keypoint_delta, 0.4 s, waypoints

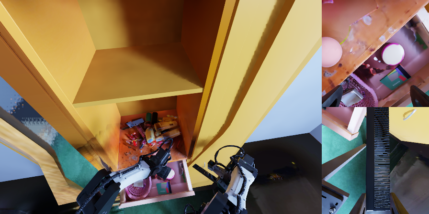R 291 804 217, -10 99 10, 75 1 66, 32. L -33 853 324, 15 92 36, 82 9 -57, 93. Camera 892, -2 71 70, 100 3 0

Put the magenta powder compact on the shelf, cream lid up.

R500500501508501505493500492 L536549445515459600478455545
